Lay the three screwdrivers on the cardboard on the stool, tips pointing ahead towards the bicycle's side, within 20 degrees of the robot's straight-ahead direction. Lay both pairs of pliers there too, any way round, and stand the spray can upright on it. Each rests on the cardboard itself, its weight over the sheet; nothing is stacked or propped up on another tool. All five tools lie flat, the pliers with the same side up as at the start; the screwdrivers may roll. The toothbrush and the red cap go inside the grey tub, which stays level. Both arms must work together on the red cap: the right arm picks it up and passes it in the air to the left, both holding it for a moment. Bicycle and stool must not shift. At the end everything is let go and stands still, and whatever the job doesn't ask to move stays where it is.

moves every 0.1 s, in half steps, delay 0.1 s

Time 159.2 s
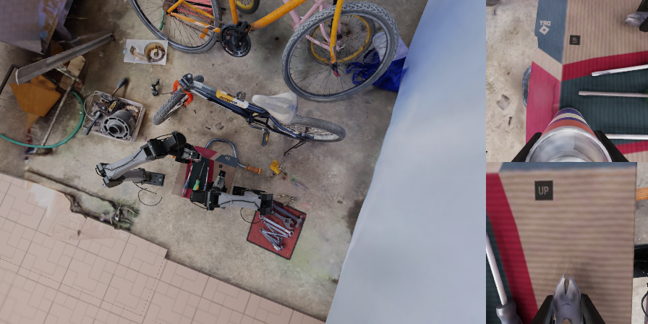C585 R468785240504595531595506469027 L438772278556581485476499403050

R524500495495498489490
R524504495497498490490
R524506495497500492490
R522508498497500494490
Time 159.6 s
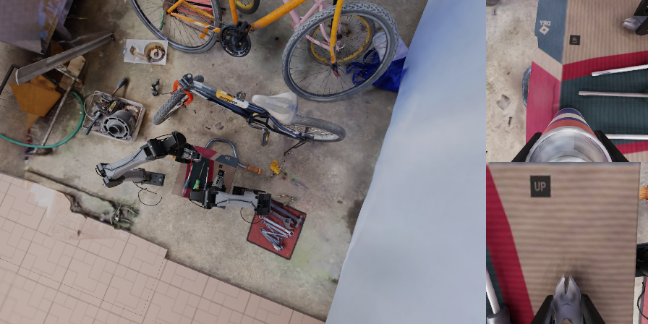C585 R469787240507595529595502470027 L438772278556581485476499403050

R516504498
R514502498
R512498497
R514494496
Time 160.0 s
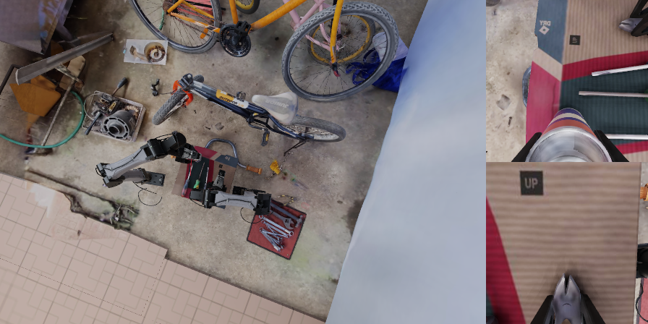C585 R470789240508595529595501470027 L438772278556581485476499403050

R514492496
R514492496
R514492496
R514492496
R514492496
R514494496
R514494498
R512494499
